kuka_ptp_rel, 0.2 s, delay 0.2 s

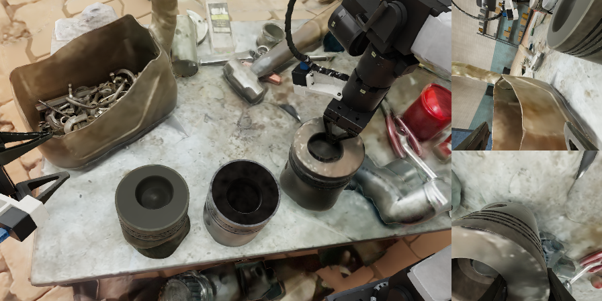R joints 7 99 87 -82 1 -30, 296 -280 160, -6 -3 -100, 61 -79 -1, 40. L joints 7 94 32 37 74 93, 333 196 156, 37 -92 -12, -38 -3 -93, 79. Camera 62 63 634, 43 -24 -87, -26 -96 14

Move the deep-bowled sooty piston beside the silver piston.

R: PTP_REL {A1 1.18, A2 -1.67, A3 -2.49, A4 0.57, A5 0.00, A6 -4.38}
R: GRIP(0.0)
L: GRIP(79.8)
